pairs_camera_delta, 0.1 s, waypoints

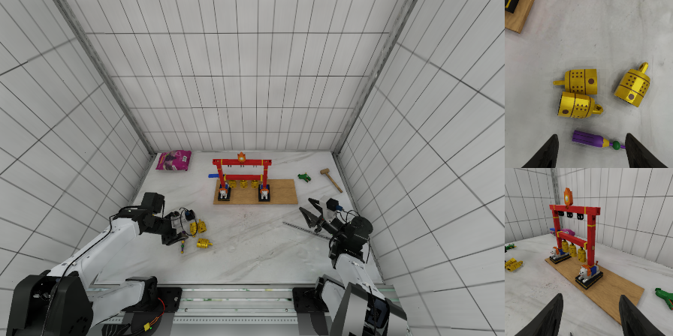R 208 142 673, -67 -55 51, 74 -51 43, 54. L -280 260 732, 42 43 80, 38 71 -59, 66. Camera 794, -1 -64 -77

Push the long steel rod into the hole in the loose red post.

R: position x=+0 y=+0 z=+0 rotation rx=-0.1 ry=+0.1 rz=-0.2 grip=-1 | L: position x=-6 y=-15 z=+0 rotation rx=+10.6 ry=+6.2 rz=+4.9 grip=+1
